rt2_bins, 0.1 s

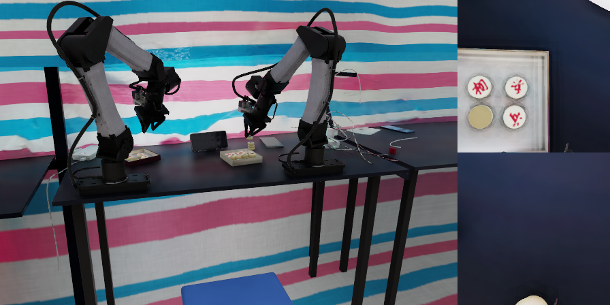R 306 -185 62, 48 20 -85, 38 -92 0, 24. L 244 206 117, 52 18 -83, 47 -87 11, 31. Camera -940 205 377, 93 -23 -29, -24 -97 0

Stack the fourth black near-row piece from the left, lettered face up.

0 128 128 128 128 128 128 203 128 128 128 128 128 128 170
